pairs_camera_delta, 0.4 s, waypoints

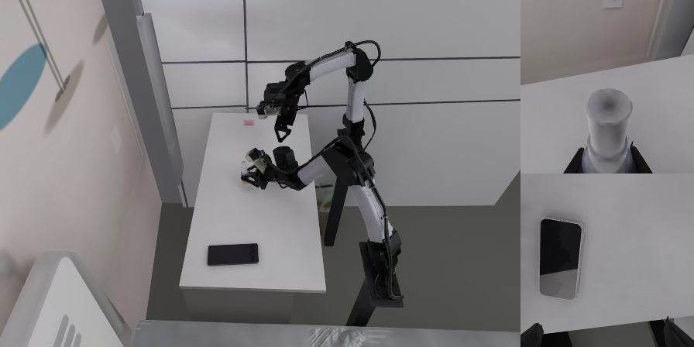R 86 -161 1398, -16 69 70, 21 -67 71, 92. L -55 5 1357, -89 1 46, 33 -67 66, 31. Camera 1032, 0 -71 -71

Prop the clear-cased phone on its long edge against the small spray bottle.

R: position x=-20 y=+98 z=+8 rotation rx=-1.4 ry=+10.5 rz=+0.1 | L: position x=-19 y=+70 z=-71 rotation rx=+0.0 ry=+0.6 rz=+2.8 grip=-31
